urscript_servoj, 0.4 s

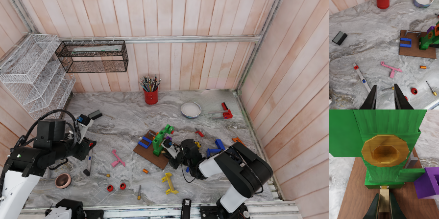R joints 33 92 22 41 -19 -14, 274 -65 33, 48 71 -51, 83 -56 0, 14. L joints -11 48 62 -59 11 12, 230 231 241, 60 -31 -74, -46 -89 0, 24. Camera -115 -55 858, 63 -1 -77, -3 -100 -1
servoj([0.5786, 1.6002, 0.3829, 0.7112, -0.3244, -0.2384]) # right
rq_move(222) # right
servoj([-0.1872, 0.8441, 1.0843, -1.0352, 0.1941, 0.2066]) # left
rq_move(198) # left

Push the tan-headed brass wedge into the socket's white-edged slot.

servoj([0.5845, 1.6240, 0.4073, 0.8297, -0.3481, -0.2357]) # right
rq_move(255) # right
rq_move(199) # left
